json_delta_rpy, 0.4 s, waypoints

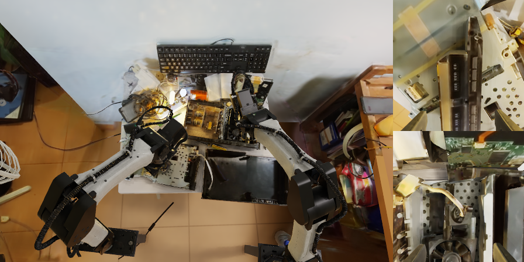R 464 -124 89, 48 -4 -87, -5 -100 2, 65. L 276 163 83, 12 11 -99, 81 -58 4, 67. Camera 44 21 926, 39 2 -92, 10 -100 2

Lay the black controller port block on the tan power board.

{"right": {"position": {"x": -2.4, "y": -0.1, "z": 22.5}, "rotation": {"roll": 1.2, "pitch": -2.0, "yaw": -1.2}, "grip": 0.70}, "left": {"position": {"x": 1.4, "y": 3.4, "z": -16.9}, "rotation": {"roll": 1.0, "pitch": 1.0, "yaw": 0.5}, "grip": 0.70}}
